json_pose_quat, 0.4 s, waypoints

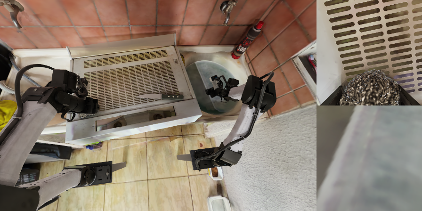R 469 -465 -118, 66 24 -72, 33 -94 -1, 83. L 294 275 145, 24 -4 -97, -11 -99 1, 75. Camera 47 9 722, 36 -9 -93, -12 -99 5
{"right": {"position": [0.469, -0.465, -0.118], "rotation": [0.070, -0.913, -0.155, -0.371], "gripper": 0.083}, "left": {"position": [0.294, 0.275, 0.145], "rotation": [0.012, 0.991, -0.056, 0.121], "gripper": 0.075}}

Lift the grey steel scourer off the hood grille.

{"right": {"position": [0.468, -0.464, -0.119], "rotation": [0.071, -0.914, -0.154, -0.369], "gripper": 0.084}, "left": {"position": [0.293, 0.277, 0.145], "rotation": [0.009, 0.991, -0.056, 0.121], "gripper": 0.064}}
